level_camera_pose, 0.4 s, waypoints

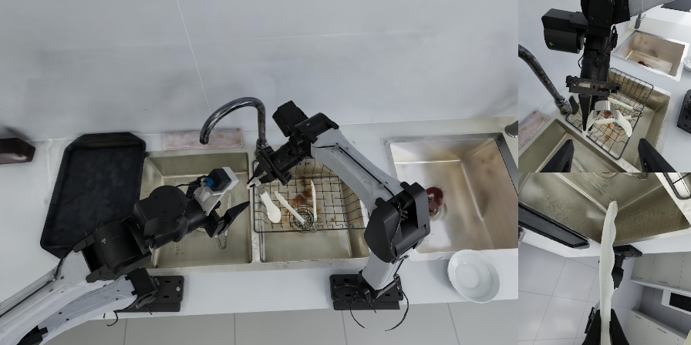R -23 682 248, -74 57 -35, 59 29 -75, 8. L -54 566 180, 72 45 53, 59 1 -81, 61. Camera 885, -1 93 37, 100 1 0
R494671312426557465559529425008 L487641295572545553559501419061

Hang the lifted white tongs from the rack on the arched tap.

R494671312426557464559529425000 L497648303573545551558498419060
